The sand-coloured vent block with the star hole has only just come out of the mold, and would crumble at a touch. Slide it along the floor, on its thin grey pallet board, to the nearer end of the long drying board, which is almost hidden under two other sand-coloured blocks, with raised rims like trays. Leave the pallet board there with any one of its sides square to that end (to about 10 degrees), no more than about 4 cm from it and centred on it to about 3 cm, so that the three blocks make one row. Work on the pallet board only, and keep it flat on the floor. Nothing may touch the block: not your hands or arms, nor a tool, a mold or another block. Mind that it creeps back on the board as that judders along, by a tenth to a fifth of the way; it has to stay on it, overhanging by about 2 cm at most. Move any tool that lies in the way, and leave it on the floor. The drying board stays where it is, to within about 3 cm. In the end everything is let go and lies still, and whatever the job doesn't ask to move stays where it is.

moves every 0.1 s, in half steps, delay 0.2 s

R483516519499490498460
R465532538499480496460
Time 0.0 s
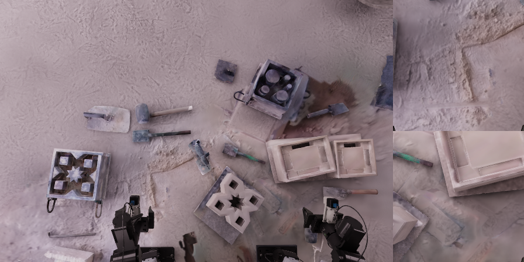C582 R637757204501587549600501496092 L460759208501588547600501496092

R454546553496474495471
R462542542494480496489
R464540541496478495494
R459540545498476494500
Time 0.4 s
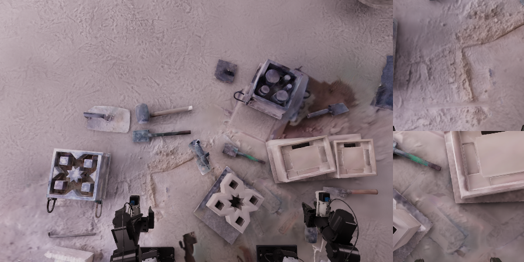C582 R632761210497587549600500505046 L460759208501588547600501496092

R451546552498472494500
R461542540496476495500
R461542540496476495500
R457540546498474494500
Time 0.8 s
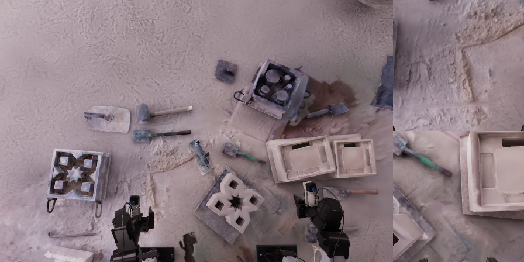C582 R625768218493587548598498518043 L460759208501588547600501496092

R449548553497470492500
R459544539496476495500
R461544538496474495500
R456542544498472494500
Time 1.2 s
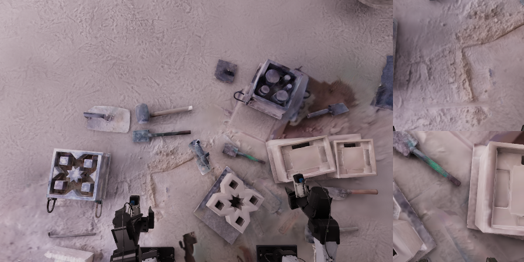C582 R619774226489588546595496530043 L460759208501588547600501496092

R445548554498468494500
R454536543499474496500
R453528545501472497500
R449520553506470498500
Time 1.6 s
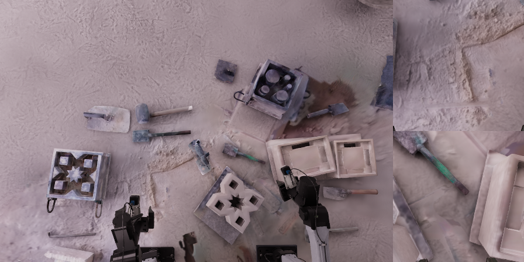C582 R613783233487590541590494542043 L460759208501588547600501496092

R441526564506466498500
R450522548502472499500
R451526548503472501500
R450526550504470500500
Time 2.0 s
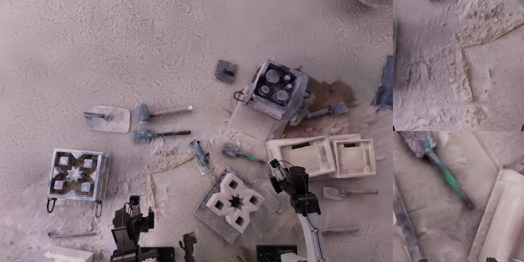C582 R607790240484591538584492554043 L460759208501588547600501496092

R442536557506466500500
R450532544504470500500
R453538541502470499500
R452538543504468499500
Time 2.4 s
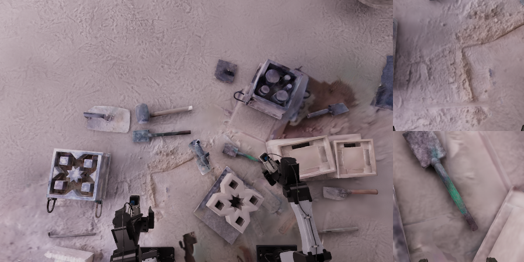C582 R601797247481592535576491565043 L460759208501588547600501496092

R448548551504464500500
R456542536503470501500
R459546534503470501500
R458548537504468500500
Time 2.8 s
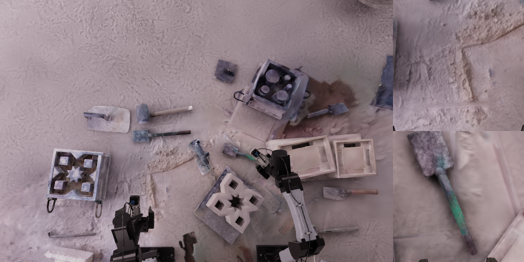C582 R595806253478593531566490575043 L460759208501588547600501496092

R453554541504466500500
R458550530502470499500
R461544527503472501500
R465532528505474502500
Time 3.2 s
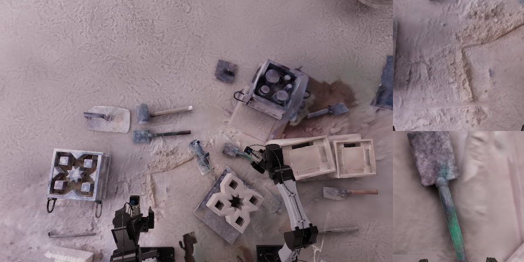C582 R592816258476593527555490583043 L460759208501588547600501496092

R467526527505478502500
R468524523503480503500
R469522520503482503500
R471518515503484503500
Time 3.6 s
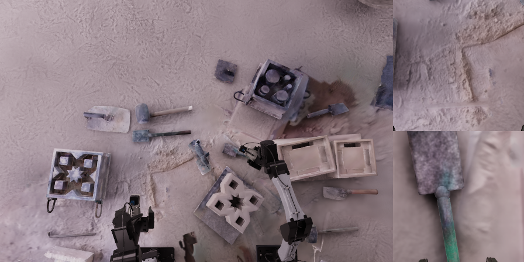C582 R589823261475594524546490588043 L460759208501588547600501496092

R473514514501486504500
R475512513502488506500
R475512513502488506500
R476514509501488504500
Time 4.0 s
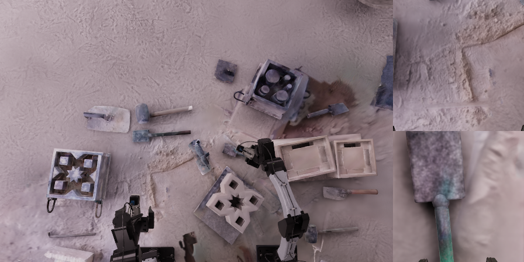C582 R587826263475594523541489591043 L460759208501588547600501496092

R478512510501490504500
R479506508501492504500
R479502506502494506500
R481498505502496506500
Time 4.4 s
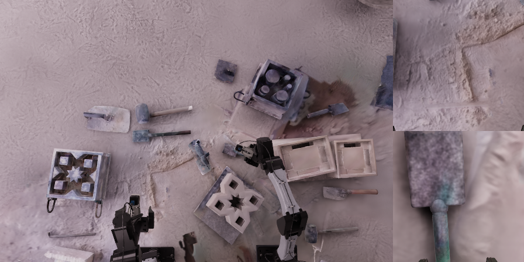C582 R587828264474594522538489592043 L460759208501588547600501496092

R481498505502496506500
R481498505502496506500
R481498505502496506500
R484500504
R489500504
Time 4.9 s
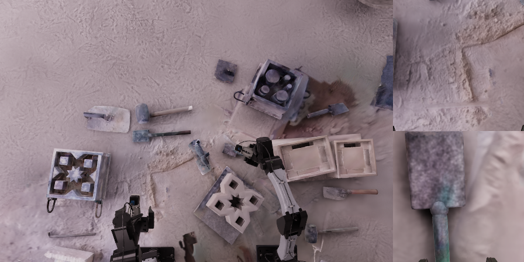C582 R586828264473594522537489592043 L460759208501588547600501496092

R496502501
hold
hold
hold
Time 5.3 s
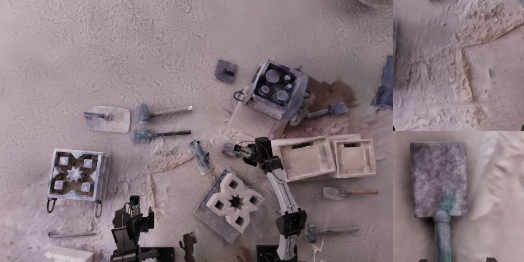C582 R584828264471593522537489592043 L460759208501588547600501496092

hold
R500526494
R500546487497498499500
R503564473493498498500
R502564470492498496500
R502558470492498496500
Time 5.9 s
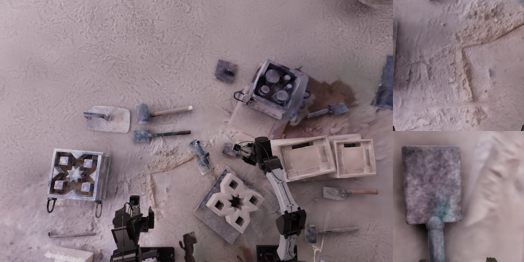C582 R584831266470592525536486592043 L460759208501588547600501496092

R501540474493500498500
R502536478493500498500
R504534482493500498500
R504536482493500498500
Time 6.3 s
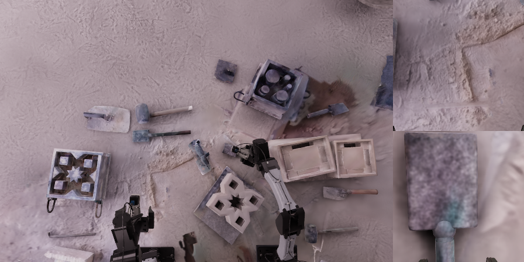C582 R583837264470592524535487593043 L460759208501588547600501496092

R503538480493500498500
R505540479493500498500
R503538480493500498500
R504534482492500496500
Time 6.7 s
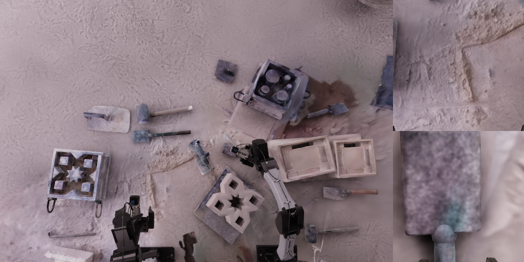C582 R583840264470592525535486593043 L460759208501588547600501496092

R504526482492500496500
R504520482493500498500
R505516483495500498500
R505514483495500498500
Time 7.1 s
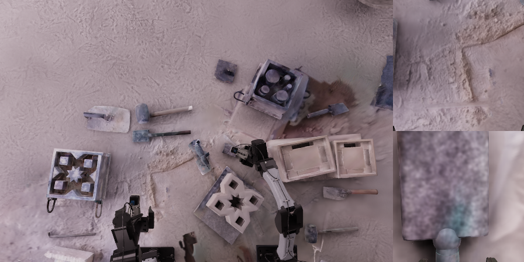C582 R583842263470592524535487593043 L460759208501588547600501496092

R505516483493500498500
R504510488
R502508489
R503508490
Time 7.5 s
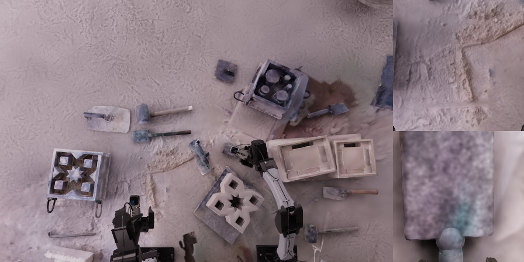C582 R583843263471593523535488593043 L460759208501588547600501496092

R503508490
R503508490
R502508493
R502508493
R502506493
R502508493
R502506493
R502506493
R502506493
R502506493
R502506493
R502506493
R502506493
R502508493497500499460
R502510493497500499460
R506506504503502497482
R507508502502502495486
R507508502500502496486
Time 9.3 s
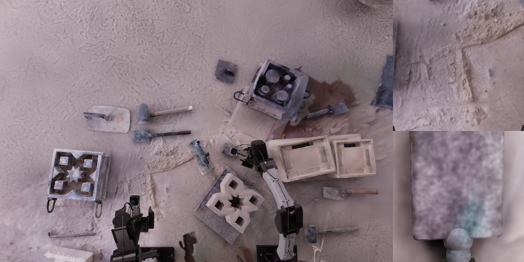C582 R583844261469593521535490593015 L460759208501588547600501496092

R507508502500502496486
R508476504
R508444505
R514430531513498495490
R519418563528494494490
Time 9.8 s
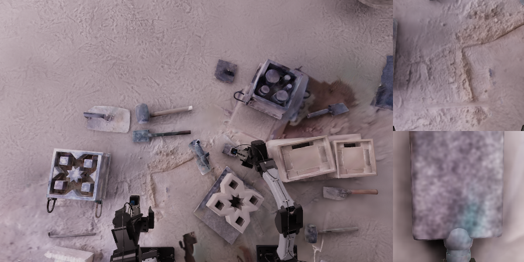C582 R583844260470593520535491593015 L460759208501588547600501496092

R527420597542490493490
R532424621550488490490
R534426622550490492490
R542426632555492493490
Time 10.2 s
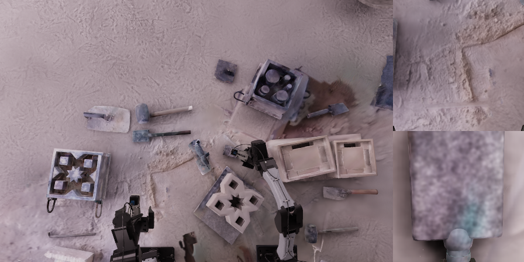C582 R584843261472594519530490595015 L460759208501588547600501496092

R550424635556494490490
R543424616549496493490
R541426600540500494490
R552428613546498492490
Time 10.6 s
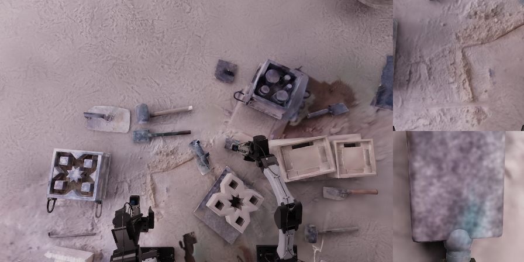C582 R586843272472591531523475594015 L460759208501588547600501496092

R563428637555496488490
R566430623551498488490
R577430606544500486490
R588438606543502484490
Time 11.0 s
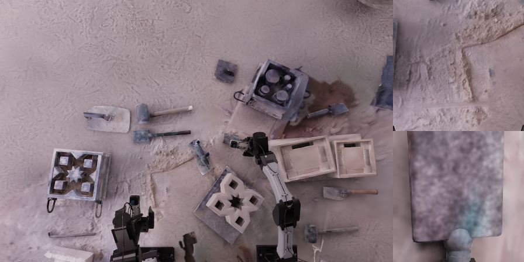C582 R584843280468587539519465592015 L460759208501588547600501496092

R589438602541506485490
R596444603541508485490
R597450596537510484490
R598452594535512485490
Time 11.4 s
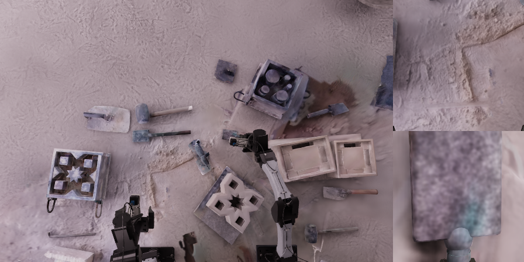C582 R583843286466583545513457589015 L460759208501588547600501496092

R587460581529514487490
R564464564523512492490
R549470557521510492490
R543474552519510493490
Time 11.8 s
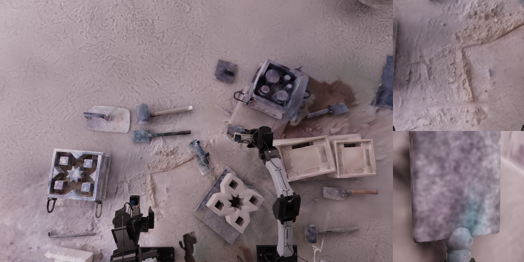C582 R590843293469580552512449585015 L460759208501588547600501496092

R542480551517510494490
R541486549515510494490
R543490546512510493490
R542490540511510494490
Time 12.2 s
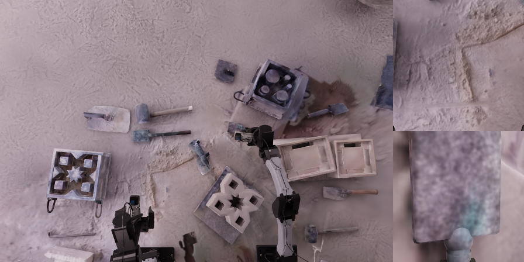C582 R591843296469578554511446584015 L460759208501588547600501496092

R541490532511510494490
R540490528509510495490
R540490528509510495490
R540490528509510495490
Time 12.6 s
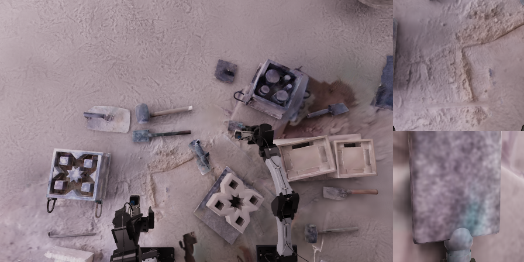C582 R591843298470578555511445583015 L460759208501588547600501496092

R540490528509510495490
R536490523509510495490
R532492518507508495490
R528492513505508496490
R522492509503506497490
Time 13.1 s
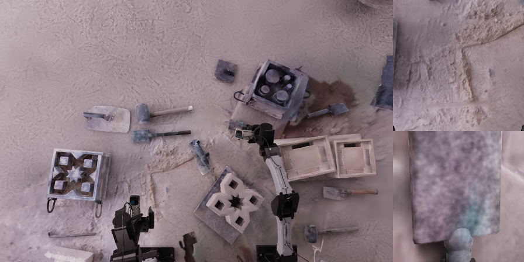C582 R592843300471576558512443581015 L460759208501588547600501496092

R515492507
R508492505
R503492503
R499492503
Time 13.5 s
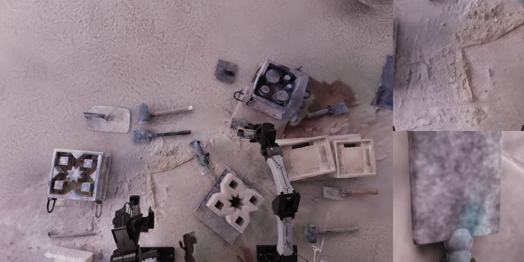C582 R595843301473576559513442581015 L460759208501588547600501496092

R498492501
R496492501
R496492501
R496494501
R498494501
R498494501
R498494501
R498494501
R498494501
R498494501
R498494501500500500520 L500500500500500500460
R498494501500500500520 L500500500500500500460
R496494501501500502516 L500500500500500500460
